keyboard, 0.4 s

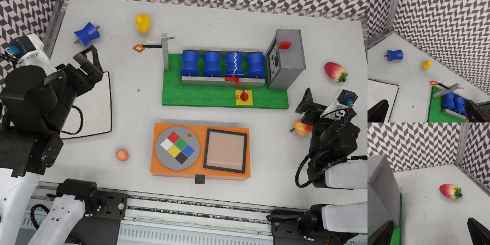R 412 684 323, 27 18 94, 96 4 -29, 92. L -228 506 324, 6 34 94, 84 -52 14, 92. Camera 799, 1 94 33, 100 -1 0

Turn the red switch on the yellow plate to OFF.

R> a30 f24 s5 k15 q1 j2
